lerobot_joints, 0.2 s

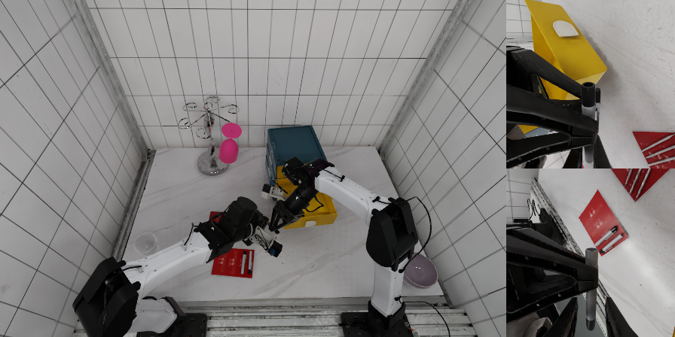R joints 32 113 97 -75 -45 -8, 252 -5 169, -39 59 -71, 48 -52 -70, 29. L joints -45 75 47 -10 1 91, 271 27 169, 53 -57 -63, -43 46 -78, 9. Camera -125 73 906, 64 -1 -77, -1 -100 1
{"right_j1.pos": 31.9, "right_j2.pos": 112.9, "right_j3.pos": 97.1, "right_j4.pos": -74.9, "right_j5.pos": -44.9, "right_j6.pos": -8.0, "right_grip.pos": 31, "left_j1.pos": -44.6, "left_j2.pos": 75.4, "left_j3.pos": 46.8, "left_j4.pos": -10.2, "left_j5.pos": 1.2, "left_j6.pos": 90.8, "left_grip.pos": 9}

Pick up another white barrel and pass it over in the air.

{"right_j1.pos": 31.9, "right_j2.pos": 112.9, "right_j3.pos": 97.1, "right_j4.pos": -74.9, "right_j5.pos": -44.9, "right_j6.pos": -8.0, "right_grip.pos": 32, "left_j1.pos": -44.6, "left_j2.pos": 75.5, "left_j3.pos": 47.1, "left_j4.pos": -10.5, "left_j5.pos": 0.9, "left_j6.pos": 90.6, "left_grip.pos": 0}
